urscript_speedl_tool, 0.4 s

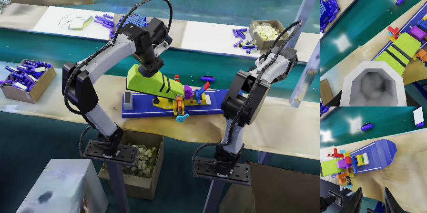R 336 781 811, -35 81 48, 86 48 -18, 38. L -40 719 865, 7 85 52, 69 33 -64, 67. Camera 970, 0 74 67, 100 0 0

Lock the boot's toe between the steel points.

speedl(in_tool([0.000, 0.000, 0.000, 0.00, 0.00, 0.00]), a=5) # right
rq_move(150) # right
speedl(in_tool([-0.045, -0.015, 0.024, -0.14, 0.18, -0.13]), a=5) # left
rq_move(184) # left
